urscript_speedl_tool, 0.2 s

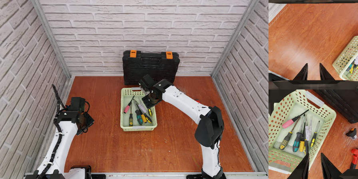R 95 741 513, -4 92 38, 85 -16 49, 28. L -256 754 373, -6 93 35, 71 -21 67, 30. Camera 891, 0 77 64, 100 0 0

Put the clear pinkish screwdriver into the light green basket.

speedl(in_tool([0.001, -0.001, -0.002, 0.00, -0.01, -0.01]), a=5) # right
rq_move(177) # right
speedl(in_tool([0.000, 0.000, 0.000, 0.00, 0.00, 0.00]), a=5) # left
rq_move(171) # left
